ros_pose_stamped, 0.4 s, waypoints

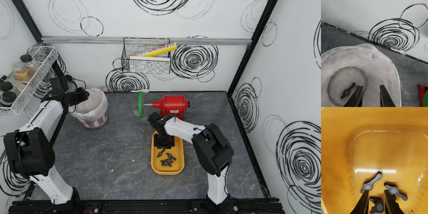R 286 -82 55, 7 3 -100, 0 -100 -3, 23. L 511 338 225, 78 -14 -61, 15 -90 40, 26. Camera -133 -55 883, 64 -1 -76, -1 -100 1
right_pose: {position: {x: 0.2863, y: -0.0824, z: 0.0550}, orientation: {x: -0.999, y: -0.002, z: -0.033, w: 0.016}}
right_gripper: {position: 0.0233}
left_pose: {position: {x: 0.5109, y: 0.3381, z: 0.2249}, orientation: {x: 0.883, y: 0.158, z: 0.414, w: 0.153}}
left_gripper: {position: 0.0255}

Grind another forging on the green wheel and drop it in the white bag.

right_pose: {position: {x: 0.2854, y: -0.0824, z: 0.0552}, orientation: {x: -0.999, y: -0.035, z: -0.027, w: 0.018}}
right_gripper: {position: 0.0237}
left_pose: {position: {x: 0.5108, y: 0.3381, z: 0.2248}, orientation: {x: 0.884, y: 0.158, z: 0.413, w: 0.153}}
left_gripper: {position: 0.0265}
